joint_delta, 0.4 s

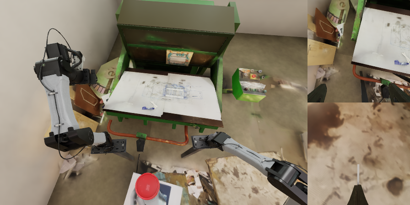R joints -144 143 85 6 23 25, -487 -586 98, -70 -2 -72, -5 100 2, 1. L joints 13 77 99 -84 6 11, 277 357 479, 48 0 -88, 1 -100 0, 92. Camera -149 30 1021, 46 -1 -89, -4 -100 -1

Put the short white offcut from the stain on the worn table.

R485623610523490484499
